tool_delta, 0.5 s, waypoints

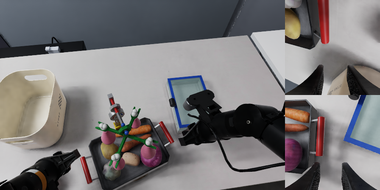R 139 510 196, -35 90 25, 87 21 45, 28. L -217 526 118, 7 85 51, -86 32 -41, 30. Camera 639, 0 85 53, 100 0 0

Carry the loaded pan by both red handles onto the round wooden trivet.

R498505492498501499502 L477502493502499500501
